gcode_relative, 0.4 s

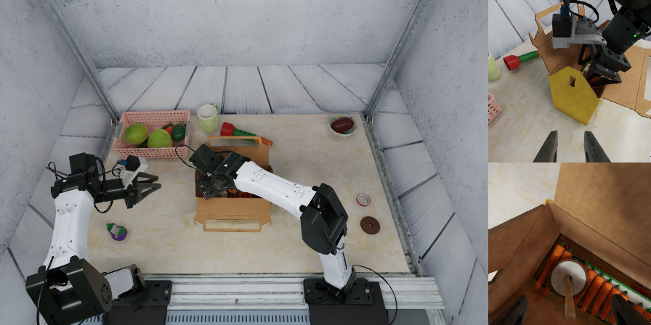R 306 66 160, 40 22 -89, 52 -86 2, 76. L 259 232 247, 41 -80 -43, -88 -47 3, 26. Camera -140 -36 950, 55 1 -83, 0 -100 -2

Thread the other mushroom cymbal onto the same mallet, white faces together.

T1 G91 G1 X-26.8 Y-34.7 Z34.0 A-0.3 B0.6 C-4.6 S92.2
